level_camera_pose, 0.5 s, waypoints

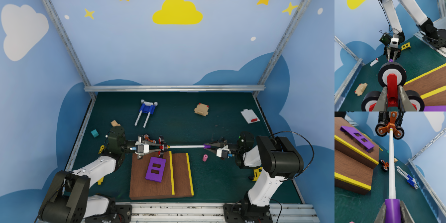R 189 781 404, -98 5 17, 9 -67 74, 20. L -45 688 354, 100 6 2, -2 52 -86, 14. Camera 892, -1 78 63, 100 1 0
R547695351402505517509433574020 L489672338600506502498552414014

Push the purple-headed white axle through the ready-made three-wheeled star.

R547695351402505518510433574000 L490672339600507500496551414000
